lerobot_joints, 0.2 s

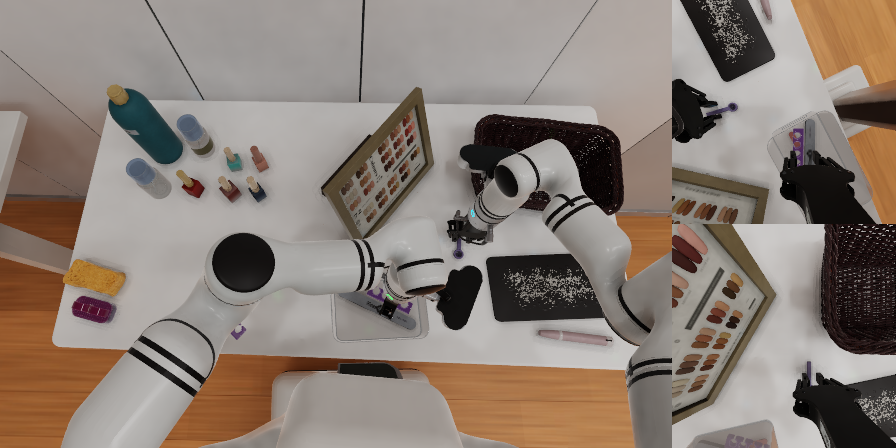R joints 53 95 -123 -49 63 75 32, 386 -231 27, 0 0 -100, -11 -99 0, 22. L joints -101 -121 -28 -49 92 -68 34, 250 -77 55, -1 0 -100, -91 41 1, 37. Camera 145 4 850, 31 4 -95, 3 -100 -3
{"right_j1.pos": 52.6, "right_j2.pos": 95.0, "right_j3.pos": -123.4, "right_j4.pos": -48.6, "right_j5.pos": 63.2, "right_j6.pos": 74.8, "right_j7.pos": 32.4, "right_grip.pos": 36, "left_j1.pos": -100.6, "left_j2.pos": -121.1, "left_j3.pos": -27.9, "left_j4.pos": -49.3, "left_j5.pos": 91.7, "left_j6.pos": -68.4, "left_j7.pos": 34.4, "left_grip.pos": 59}

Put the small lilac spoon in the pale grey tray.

{"right_j1.pos": 53.7, "right_j2.pos": 97.7, "right_j3.pos": -123.7, "right_j4.pos": -42.6, "right_j5.pos": 63.0, "right_j6.pos": 72.0, "right_j7.pos": 29.7, "right_grip.pos": 37, "left_j1.pos": -100.5, "left_j2.pos": -111.5, "left_j3.pos": -29.1, "left_j4.pos": -63.2, "left_j5.pos": 90.8, "left_j6.pos": -71.8, "left_j7.pos": 30.1, "left_grip.pos": 69}
